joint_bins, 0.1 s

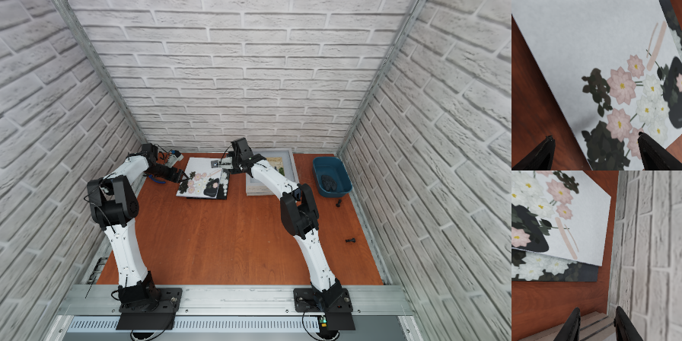R joints 33 135 121 -25 -8 -72, 533 67 154, 56 54 -62, 70 8 71, 33. L joints 11 132 108 -49 30 32, 511 316 63, 33 -45 -83, -47 -84 27, 76. Camera -45 -57 802, 63 -1 -78, 0 -100 1

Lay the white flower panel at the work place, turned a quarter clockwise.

130 131 127 132 129 118 87 128 128 128 128 128 128 203
